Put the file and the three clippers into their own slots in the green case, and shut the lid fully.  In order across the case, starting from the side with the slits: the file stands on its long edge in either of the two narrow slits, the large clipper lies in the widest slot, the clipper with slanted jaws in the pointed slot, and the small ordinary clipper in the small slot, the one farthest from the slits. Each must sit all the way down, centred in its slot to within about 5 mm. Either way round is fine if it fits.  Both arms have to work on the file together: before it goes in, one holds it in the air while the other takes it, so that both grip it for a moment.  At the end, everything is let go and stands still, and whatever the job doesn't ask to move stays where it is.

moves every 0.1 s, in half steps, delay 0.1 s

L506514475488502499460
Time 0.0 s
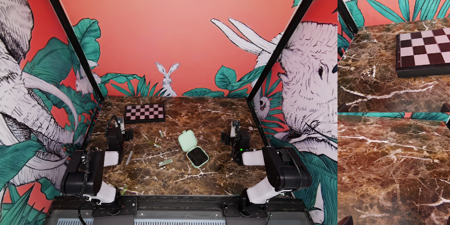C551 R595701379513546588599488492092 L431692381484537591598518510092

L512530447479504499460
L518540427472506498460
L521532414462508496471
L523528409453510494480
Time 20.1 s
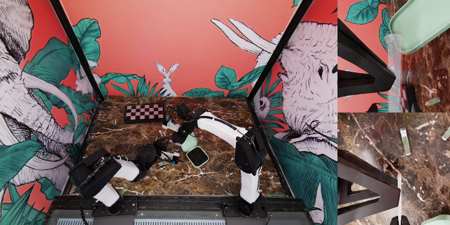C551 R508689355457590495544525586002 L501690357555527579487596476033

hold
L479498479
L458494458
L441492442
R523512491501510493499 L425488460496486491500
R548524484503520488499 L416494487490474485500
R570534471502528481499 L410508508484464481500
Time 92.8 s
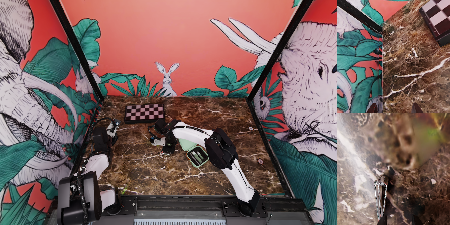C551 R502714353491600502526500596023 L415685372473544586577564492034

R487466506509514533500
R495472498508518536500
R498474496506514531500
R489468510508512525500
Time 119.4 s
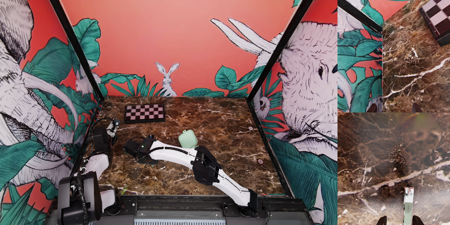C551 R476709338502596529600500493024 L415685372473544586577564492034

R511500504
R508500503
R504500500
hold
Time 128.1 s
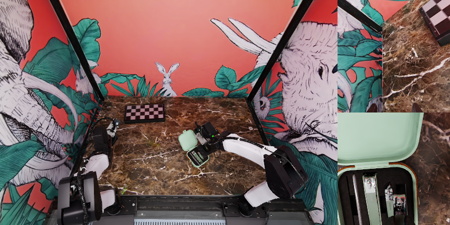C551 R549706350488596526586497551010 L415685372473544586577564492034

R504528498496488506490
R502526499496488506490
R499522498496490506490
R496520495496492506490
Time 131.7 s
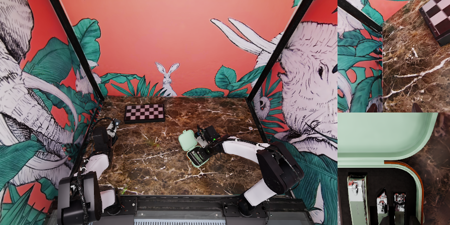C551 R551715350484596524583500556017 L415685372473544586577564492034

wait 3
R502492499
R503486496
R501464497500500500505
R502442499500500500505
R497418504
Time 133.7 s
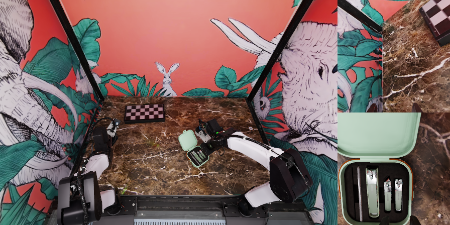C551 R551701350484596523582500557019 L415685372473544586577564492034

R487496528
R476494556
R471496569
R471508569
R477512562496500495500
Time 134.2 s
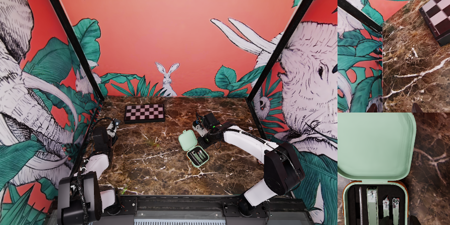C551 R546698359482595526582500557019 L415685372473544586577564492034

R477510558496500495500
R485512543496500495500
R490518534495500494500
R492524526493500495500
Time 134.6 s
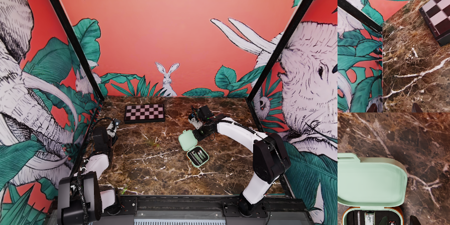C551 R542696368482595527582500557019 L415685372473544586577564492034

R494528525493500495500
R496528520493500495500
R499526516495500494500
R499528512496500495500
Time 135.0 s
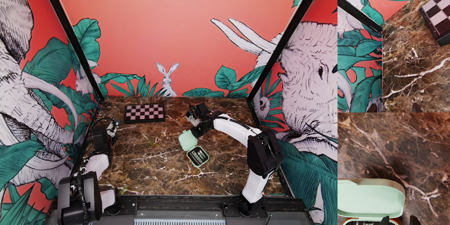C551 R540697373483595526582500557019 L415685372473544586577564492034

R497532508496500495500
R497534508496500495500
R494534510
R494530512
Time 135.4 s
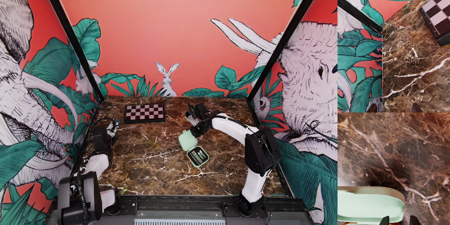C551 R539699374483595525582500557019 L415685372473544586577564492034

R495524509
R498520510
R500518509
R500518509
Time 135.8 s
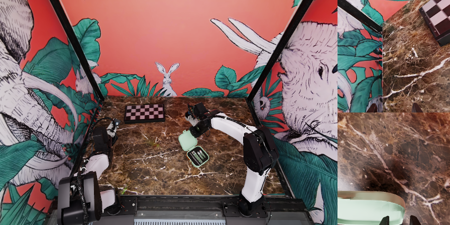C551 R539700374483596524582500557019 L415685372473544586577564492034

R499520507
R500518504
R502512504
R502504504
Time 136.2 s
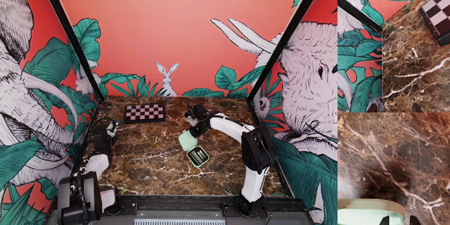C551 R538702375484596524582500557019 L415685372473544586577564492034

hold
hold
hold
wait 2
R501500497500500500480
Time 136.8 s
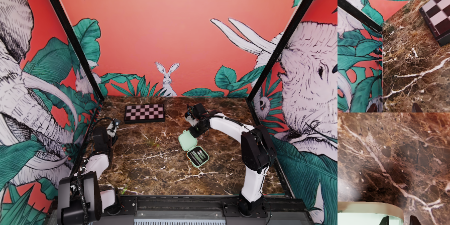C551 R539702375484596524582499557019 L415685372473544586577564492034

R501500497500500500480
R501500497500500500494
hold
hold
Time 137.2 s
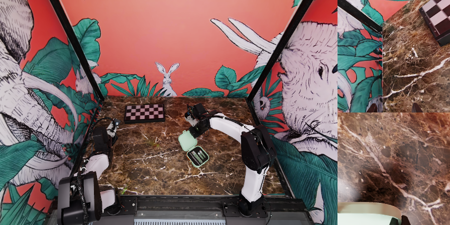C551 R539702375485596524582499557003 L415685372473544586577564492034

hold
R501498502504500503498
R503494505507500505498
R502490504513500509498
R500484500518500514498
R501482497524500517498
R503480496527500518498
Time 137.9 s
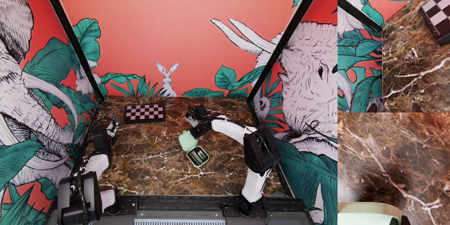C551 R539701375482594529583498556003 L415685372473544586577564492034

R503478496529500519498
R503478496529498519498
R504480494530498521498
R504480494530498521498
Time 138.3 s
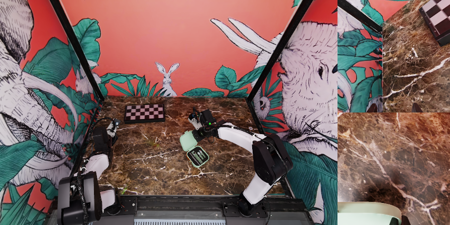C551 R540699373474587542583498556003 L415685372473544586577564492034

R504480494530498521498
R504480494527498520498
R504480494528498522498
R504480494530498521498
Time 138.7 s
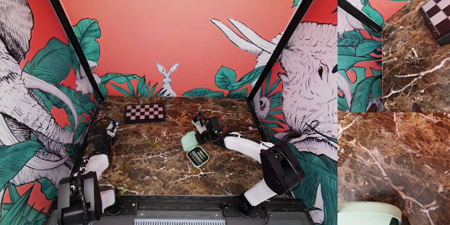C551 R542698371466578553583498556003 L415685372473544586577564492034

R505480491530498521498
R505480491530498521498
R506482490530498521498
R507486488530498521498
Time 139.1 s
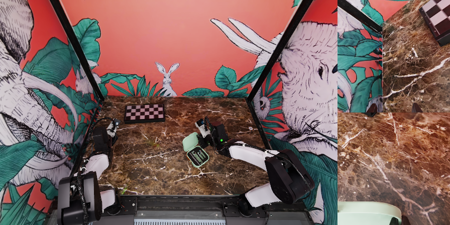C551 R543697368458565564583498556003 L415685372473544586577564492034

R505488491523498516498
R503492492519498513498
R505494491518498514498
R507496488519498513498
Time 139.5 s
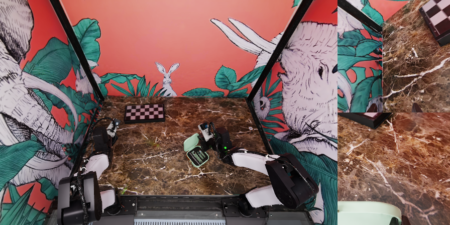C551 R544696367454556569583498556003 L415685372473544586577564492034

R509500487520498515498
R508502485518498514498
R506502488513498509498
R504502494507498505498
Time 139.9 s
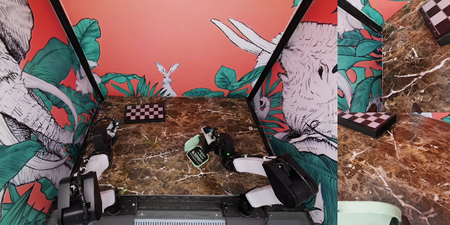C551 R545696365451545574583498556003 L415685372473544586577564492034

R500504496
R500504496
R500504496
R500504496
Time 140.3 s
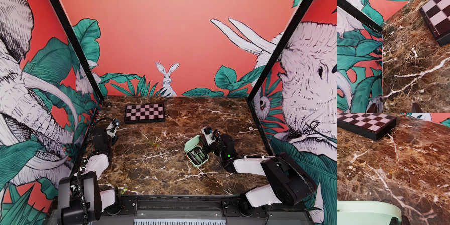C551 R546696365450543575583498556003 L415685372473544586577564492034

R500504496
R500504496
R500504496
R499504498
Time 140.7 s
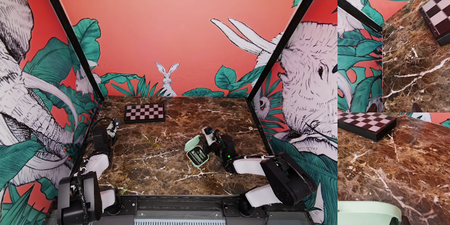C551 R546696365450542575583498556003 L415685372473544586577564492034

R499504498
R499504498
R499504498
R499504498
R499504498
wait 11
R499502498498500501518
R501502497498500501518
R502500499500500500513
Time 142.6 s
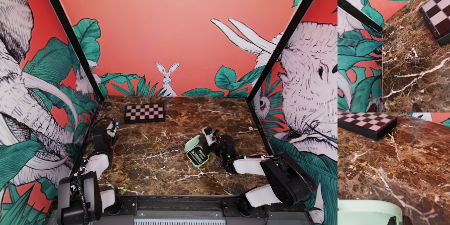C551 R546697365449544574582499557012 L415685372473544586577564492034

R501484506505502502500
R500478509510502502500
R500478509510502502500
R514484489510502502500
R528490466508504503500
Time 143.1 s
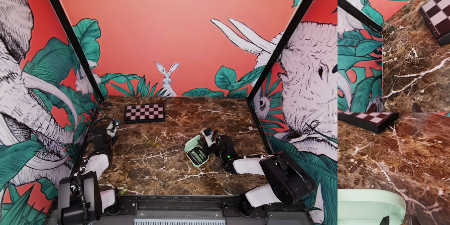C551 R546699363449546573582500557019 L415685372473544586577564492034

R518476449497502495511
R499458447485500487511
R472434456472500478506
R458436458457502470500
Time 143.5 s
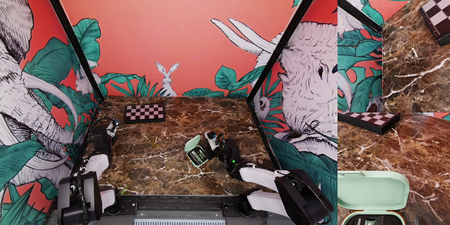C551 R547692357449545573581499558029 L415685372473544586577564492034

R457468479443506461500
R465500492436512455500
R476536516435514453500
R479548530441512455500
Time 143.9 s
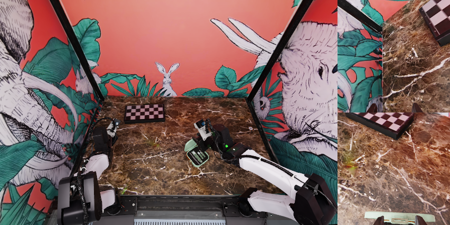C551 R534678358453563562580500560029 L415685372473544586577564492034

R491542527454510464500
R503538507471506476500
R514534487484504485500
R521530474491504491500
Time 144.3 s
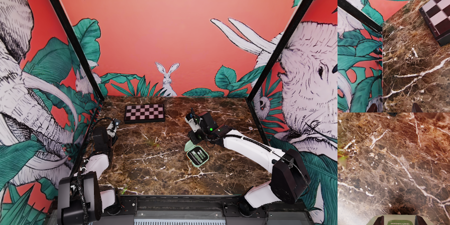C551 R531684363466581548582500558029 L415685372473544586577564492034

R526528470495504494500
R532526460497502495500
R536518454
R537518451
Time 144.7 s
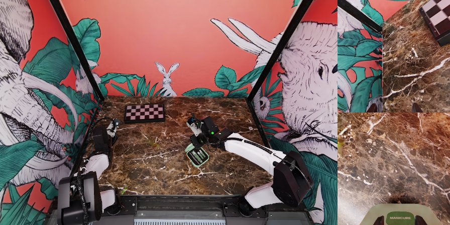C551 R534689358468583545582500557029 L415685372473544586577564492034

R534518455
R531524458
R528528462
R526532467
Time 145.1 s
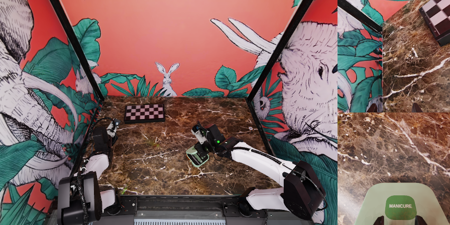C551 R540693350468584544582500558029 L415685372473544586577564492034

R522534472
R520538477506502499500
R516538481506502499500
R508526489507502501500
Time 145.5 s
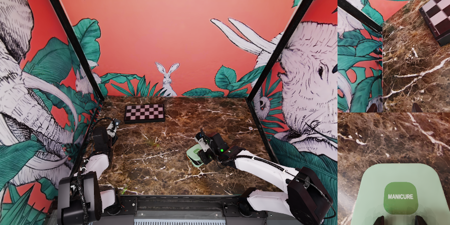C551 R545701343469585544582500557029 L415685372473544586577564492034

R505518496507502501500
R503514501508502503500
R503510501507502501500
R503512501505502502500
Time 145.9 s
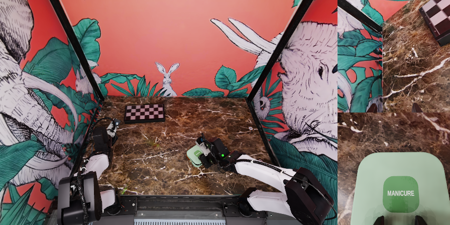C551 R546706341469584544582500557029 L415685372473544586577564492034

R501510502
R501512502
R503514501
R503516501
